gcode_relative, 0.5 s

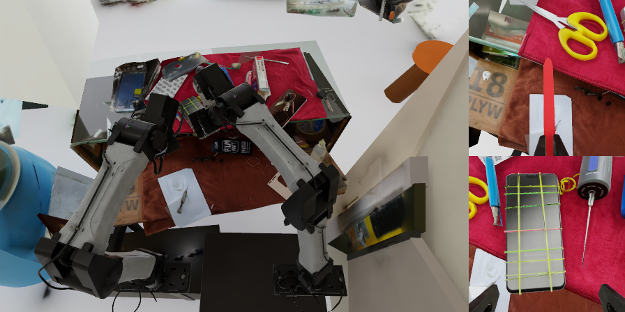R 396 64 270, 50 29 -82, 53 -85 3, 94. L 306 211 258, 49 25 -84, 46 -89 0, 8. Camera -105 -11 879, 52 1 -85, 2 -100 0

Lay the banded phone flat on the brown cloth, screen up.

T1 G91 G1 X0.1 Y-0.1 Z0.6 A0.2 B-0.1 C-0.2 S94.6
T2 G91 G1 X3.5 Y3.1 Z0.9 A0.1 B0.1 C1.8 S0.0
